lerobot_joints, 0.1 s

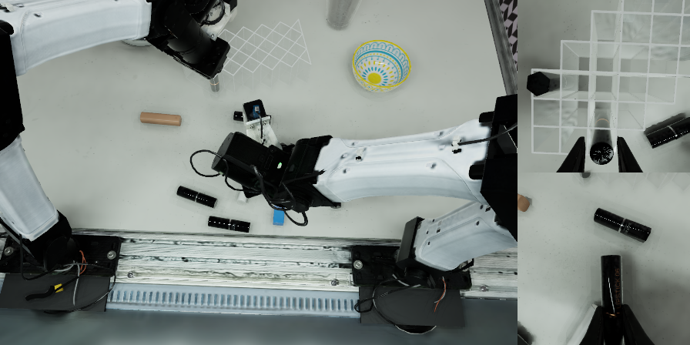R joints 71 86 40 -20 28 44, 176 -39 43, 57 19 -80, 34 -94 2, 19. L joints -36 105 78 -41 -2 -5, 355 61 84, 33 -19 -93, -50 -87 0, 30. Camera -118 -41 699, 38 1 -92, 4 -100 1
{"right_j1.pos": 70.9, "right_j2.pos": 85.7, "right_j3.pos": 40.3, "right_j4.pos": -19.8, "right_j5.pos": 27.6, "right_j6.pos": 44.2, "right_grip.pos": 20, "left_j1.pos": -35.5, "left_j2.pos": 105.5, "left_j3.pos": 78.4, "left_j4.pos": -40.5, "left_j5.pos": -2.3, "left_j6.pos": -5.2, "left_grip.pos": 33}

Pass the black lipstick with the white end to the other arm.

{"right_j1.pos": 76.7, "right_j2.pos": 91.3, "right_j3.pos": 43.4, "right_j4.pos": -11.1, "right_j5.pos": 40.5, "right_j6.pos": 47.7, "right_grip.pos": 5, "left_j1.pos": -35.0, "left_j2.pos": 103.6, "left_j3.pos": 83.4, "left_j4.pos": -48.0, "left_j5.pos": -1.1, "left_j6.pos": -5.1, "left_grip.pos": 33}
